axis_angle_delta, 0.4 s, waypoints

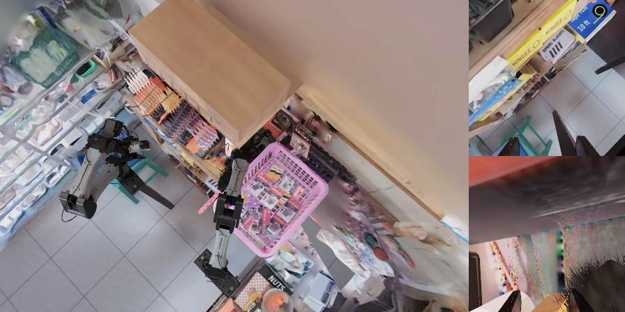R 528 -13 52, 58 20 -79, -12 -94 -32, 38. L 130 278 116, 42 -38 -82, -67 -74 -1, 43. Camera 120 -297 1501, 20 19 -96, 70 -71 0

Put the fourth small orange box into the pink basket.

right position: -1.1 0.0 -1.4; rotation: 0.00 1.00 -0.03 2.1; gripper: 2.5
left position: 0.0 0.0 0.0; rotation: 0.17 -0.96 -0.22 0.1; gripper: 4.4
